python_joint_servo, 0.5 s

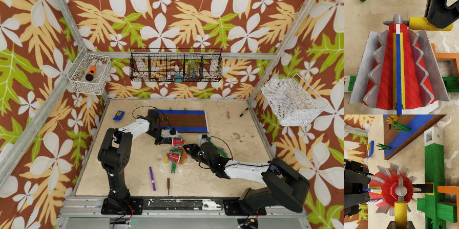R joints 46 82 28 30 0 72, 276 -16 106, 63 65 -43, -7 -50 -86, 10. L joints -18 110 74 -43 45 75, 324 69 78, -11 -72 -69, -99 14 0, 13. Camera -109 64 874, 63 0 -78, 0 -100 1
right.servo_j([0.802, 1.435, 0.491, 0.525, 0.007, 1.265])
right.gripper.move(0.010)
left.servo_j([-0.322, 1.916, 1.300, -0.757, 0.791, 1.313])
left.gripper.move(0.013)

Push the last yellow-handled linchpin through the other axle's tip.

right.servo_j([0.800, 1.392, 0.469, 0.501, 0.004, 1.264])
right.gripper.move(0.029)
left.servo_j([-0.324, 1.915, 1.287, -0.751, 0.774, 1.317])
left.gripper.move(0.000)
